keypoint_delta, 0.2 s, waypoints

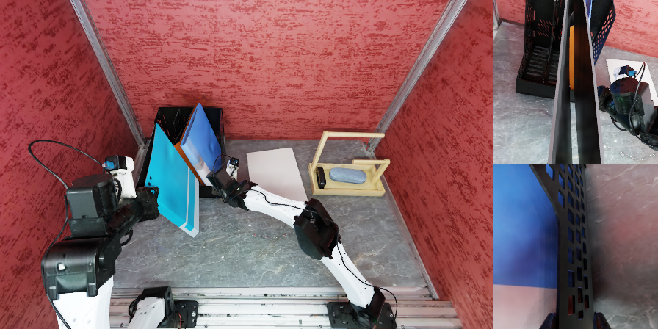R -80 803 550, -23 67 71, 93 35 -3, 26. L -227 504 317, 10 55 83, 96 -27 6, 21. Camera 895, 1 78 63, 100 -2 0

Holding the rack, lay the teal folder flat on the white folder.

R536463485506496504499489508 L510500498500505493540491502
